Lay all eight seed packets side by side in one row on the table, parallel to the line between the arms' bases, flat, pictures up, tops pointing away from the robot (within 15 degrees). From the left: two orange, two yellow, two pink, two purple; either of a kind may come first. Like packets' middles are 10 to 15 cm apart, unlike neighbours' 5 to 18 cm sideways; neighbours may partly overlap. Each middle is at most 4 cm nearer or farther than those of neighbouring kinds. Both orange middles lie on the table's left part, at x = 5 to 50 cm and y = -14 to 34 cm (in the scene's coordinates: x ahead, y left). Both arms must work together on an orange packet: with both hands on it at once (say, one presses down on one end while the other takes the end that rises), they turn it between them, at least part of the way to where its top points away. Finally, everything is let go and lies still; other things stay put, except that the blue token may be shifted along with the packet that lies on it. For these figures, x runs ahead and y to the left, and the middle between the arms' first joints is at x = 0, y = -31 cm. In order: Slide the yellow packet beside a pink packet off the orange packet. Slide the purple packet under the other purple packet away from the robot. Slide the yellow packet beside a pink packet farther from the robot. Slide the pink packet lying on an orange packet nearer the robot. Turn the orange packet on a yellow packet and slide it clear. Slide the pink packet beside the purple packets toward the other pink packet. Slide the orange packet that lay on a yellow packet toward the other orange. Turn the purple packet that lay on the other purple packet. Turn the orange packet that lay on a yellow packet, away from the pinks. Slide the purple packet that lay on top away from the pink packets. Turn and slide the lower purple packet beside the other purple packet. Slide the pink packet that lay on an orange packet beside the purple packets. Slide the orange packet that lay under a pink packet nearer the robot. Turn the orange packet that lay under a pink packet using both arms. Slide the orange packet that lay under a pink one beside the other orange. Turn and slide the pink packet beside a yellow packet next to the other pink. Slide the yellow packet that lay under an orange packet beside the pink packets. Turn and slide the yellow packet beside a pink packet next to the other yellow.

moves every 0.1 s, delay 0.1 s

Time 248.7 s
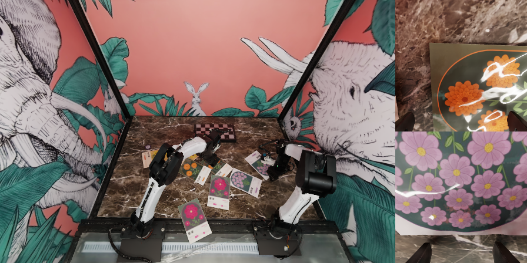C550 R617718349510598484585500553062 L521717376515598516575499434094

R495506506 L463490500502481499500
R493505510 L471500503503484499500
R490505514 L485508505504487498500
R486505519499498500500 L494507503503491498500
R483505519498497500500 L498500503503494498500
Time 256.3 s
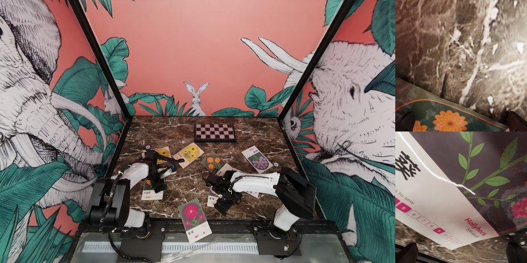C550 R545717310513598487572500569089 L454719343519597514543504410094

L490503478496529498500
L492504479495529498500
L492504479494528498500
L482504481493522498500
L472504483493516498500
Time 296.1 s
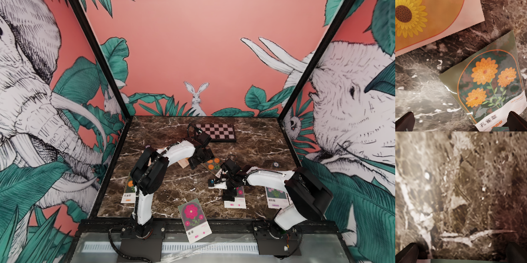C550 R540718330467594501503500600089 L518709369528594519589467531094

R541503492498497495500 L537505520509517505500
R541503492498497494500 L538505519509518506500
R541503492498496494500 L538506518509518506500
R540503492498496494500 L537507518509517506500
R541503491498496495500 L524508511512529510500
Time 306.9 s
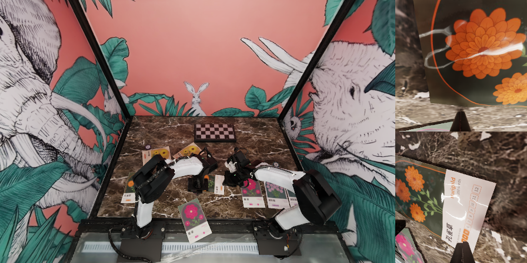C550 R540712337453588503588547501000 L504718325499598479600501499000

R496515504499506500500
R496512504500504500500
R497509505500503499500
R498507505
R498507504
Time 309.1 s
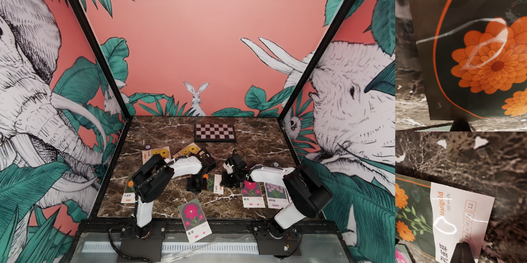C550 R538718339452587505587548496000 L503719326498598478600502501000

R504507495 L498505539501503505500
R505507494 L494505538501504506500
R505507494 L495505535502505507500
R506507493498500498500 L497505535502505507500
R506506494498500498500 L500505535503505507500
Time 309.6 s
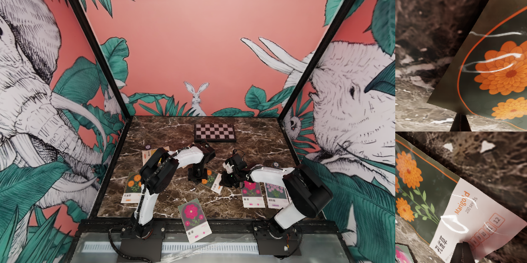C550 R537717339450586506586550497000 L504718340496598479600505502000

R506506494498500497500 L502506537503504507500
R507506494497500497500 L505506537504504507500
R507506494497500496500 L507506537504504507500
R507506494498500496500 L509507534504504507500
R507506495498500496500 L510507533504503507500
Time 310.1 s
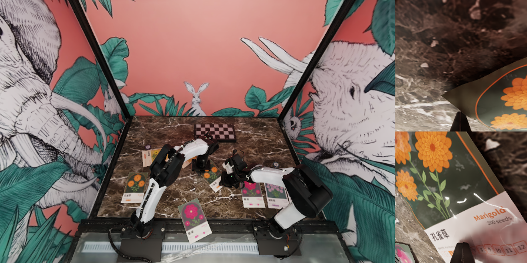C550 R536717339449586506586551497000 L507718353490598483599511501000

R507505495498500496500 L508507526504503506500
R507505495498500496500 L506508521504503506500
R507506495498500496500 L498508510504503506500
R507505495498500496500 L493508503504503506500
R507490495498500496500 L492494500503502505500
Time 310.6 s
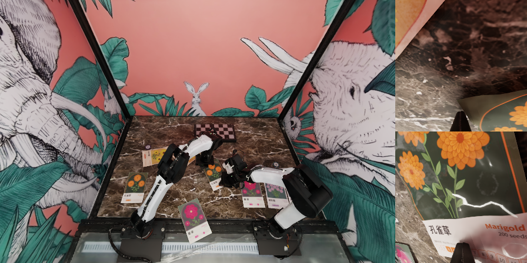C550 R536718339449586506586551497000 L510718362485598488599515500000

R507475495498501496500 L494477500502502504500
R520472501498501497500 L498474503503502502500
R526468512 L500477504504501501500
R527465525504499506500 L499486502503501501500
R526467533507498508500 L507489501503506498540
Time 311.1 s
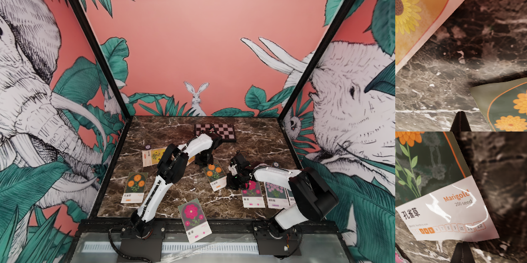C550 R547717335460592499591540490000 L508715362482598488598518500000

R523469533509496510500 L516488503503510495540
R523472532510495511500 L524486504504514492540
R512474528510494511500 L523486504504513493540
R512475530510494510500 L525490502504514492540
R516477532510494510500 L527492503504515491525
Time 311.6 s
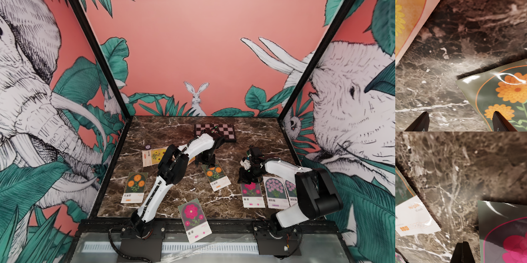C550 R563714342460592499591540489000 L513712362485599491599514491082

R524479535510495509500 L531493504505517489508
R517480532510496509500 L528492505505514490500
R516479531511495508500 L530493506505515490500
R519477532511496508500 L532493507506515490500
R527477536511497508500 L535494507506517489500
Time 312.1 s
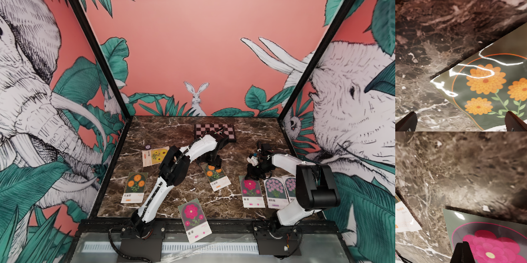C550 R574713346458591497591541490000 L519711362492600495597507478089

R521478533511498507500 L529498505505514491500
R516480530510497507500 L534500504506517490500
R513480527510496507500 L541501505507521489500
R508481526510497507500 L548503506509524487500
R504481525511499506500 L550505506509525487500
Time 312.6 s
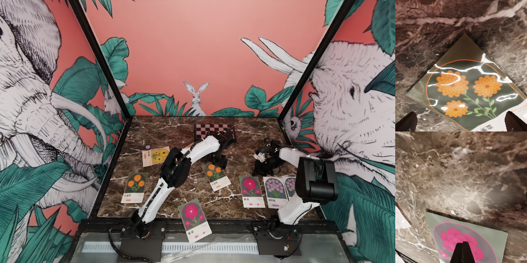C550 R584712351457590497590543491000 L529709363502600501592499461089

R497482522511499506500 L540510506507520490500
R495482522511500506500 L528511506507532494500
R495482523511500506500 L518510506507545498500
R495482523511501506500 L519513505508542498500
R496484521510501505500 L522517505508533497500
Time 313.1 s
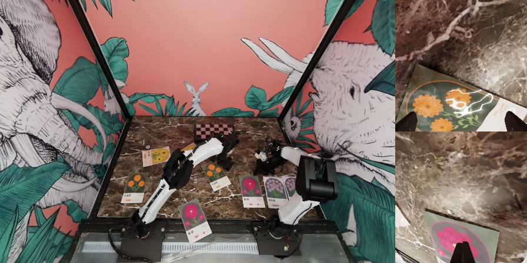C550 R585710353455589498589545493000 L538709364511599505570496429089

R497488516508501504500 L524519504507524495500
R498492511506500502500 L523522502506518495500
R500494507504500501500 L520522501504514496500
R500496504503500500500 L519518501504511496500
R501497502 L517517502504510496500
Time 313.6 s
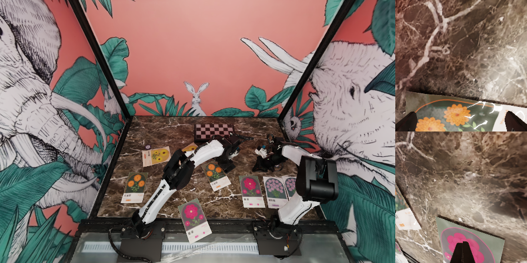C550 R584708356452587503587548495000 L542712365516598508556498417089

L515519500504509496500
L514521500503509496500
L514517500503509496500
L515510502503507495500
L514507502503506496500
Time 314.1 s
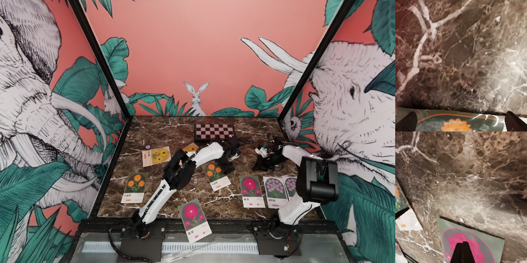C550 R584707357452587505587548496000 L543716365518598509550499413089

L512507500502505497500
L511507500502504497500
L510507500502504498500
L509507499501503498500
L506506499
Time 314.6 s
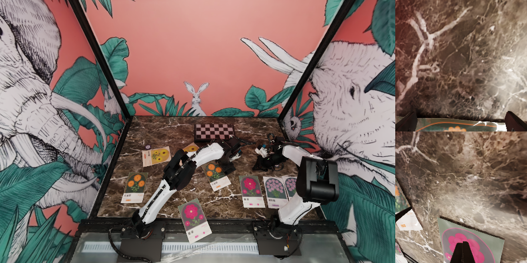C550 R584707357452587505587548496000 L545717365520597511547500412089

L503506499
L500505500
L498503500
L498501500
hold
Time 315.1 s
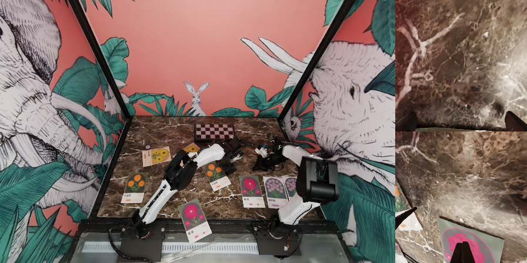C550 R584707357452587505587548496000 L547718365522597511546500411089

hold
L502500497500502500500
L506500493500504501500
L506505494500504501500
L506509495500503500500
L500506496500503500500
L494503496501503500500
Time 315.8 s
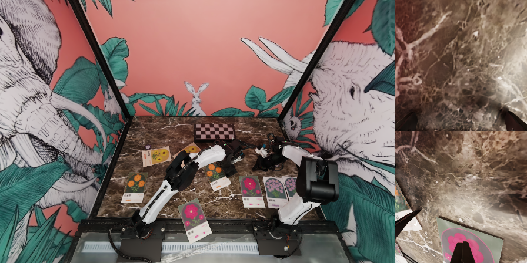C550 R584707357452588505588548496000 L548719363522597510543499409089

L488503492500507501500
L484503489500510502500
L478503488499510503500
L471503487498508504500
L463503485498506504500
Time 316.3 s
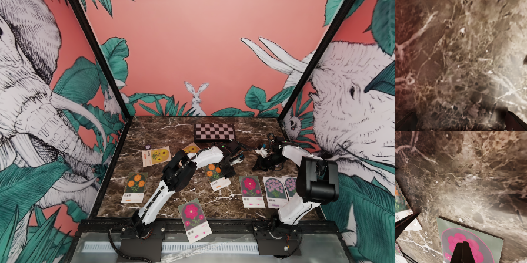C550 R584707357452588505588548496000 L547719361527596509535499406089

L458503485498504505500
L451503485498502505500
L449503486498500505500
L447503485498500504500
L447502485499499504500
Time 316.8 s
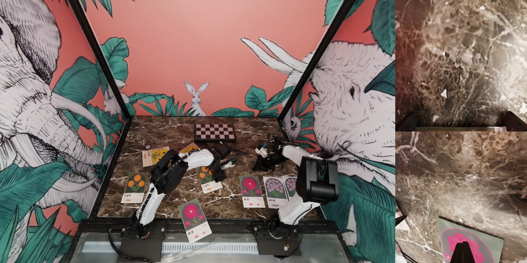C550 R584707357452588505588548496000 L534719356527596508531499405089

L448502485499499504500
L448502485499500504500
L448502485499500504500
L448502485499500504500
L448502484499500504500
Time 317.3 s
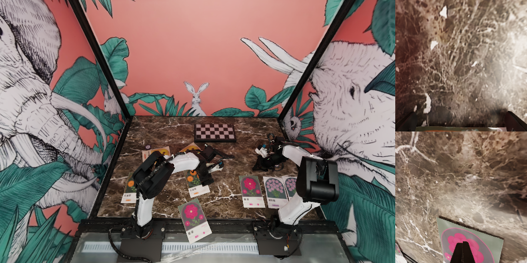C550 R584707357452588504588548496000 L516719351527596508531499405089

L449502484499500504500
L448502483498500504500
L448502483498500504500
L449501482499501504500
L449501481499501504500
